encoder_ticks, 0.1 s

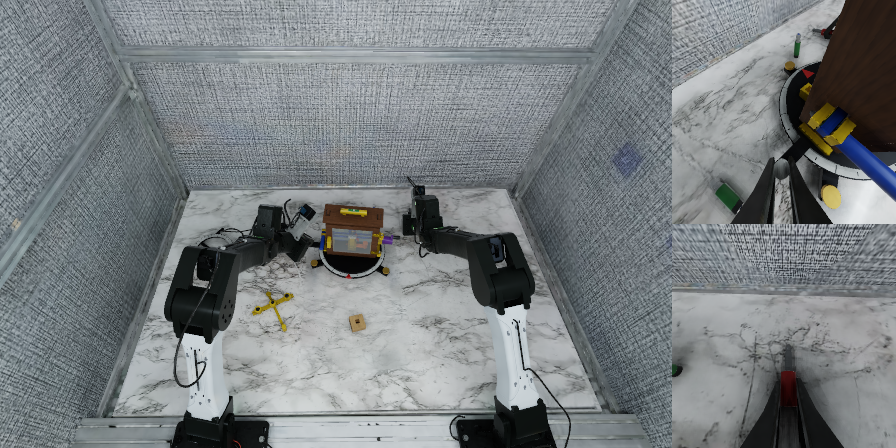R joints 12 138 92 9 8 5, 611 -192 15, 80 4 -60, 5 -100 1, 15. L joints -10 118 72 1 26 24, 492 135 58, 54 -55 -64, -72 -70 0, 15. Camera -119 60 885, 63 0 -78, -1 -100 0
2189,3621,3099,2148,2136,2109,15,1930,3395,2864,2057,2345,2326,15

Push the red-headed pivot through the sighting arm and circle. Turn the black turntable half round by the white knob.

2187,3618,3099,2146,2132,2113,1,1930,3395,2864,2057,2345,2326,6
